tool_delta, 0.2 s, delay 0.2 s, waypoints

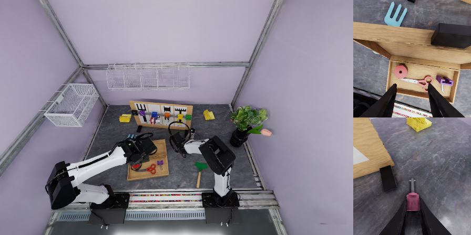R 94 865 484, 35 68 65, 88 -1 -48, 23. L -220 769 323, -16 92 36, 96 6 27, 58. Camera 886, -1 77 63, 100 1 0

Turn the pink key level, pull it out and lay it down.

R501499507499502501493 L481476514504513478499
